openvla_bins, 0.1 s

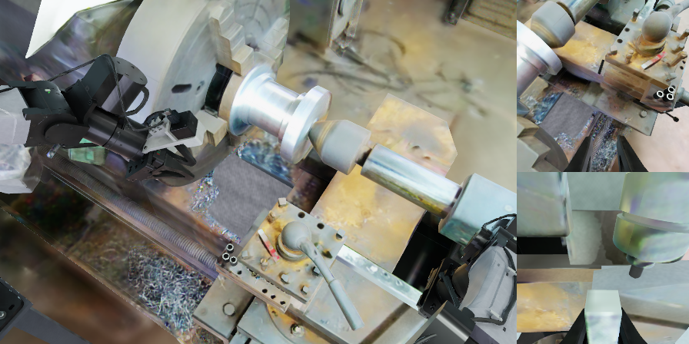R 291 229 801, -11 47 88, -54 71 -45, 26. L -118 -7 781, 73 39 56, -8 86 -51, 25. Camera 925, 0 -50 -86

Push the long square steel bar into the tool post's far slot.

124 126 130 128 127 128 0 128 128 128 128 128 128 72
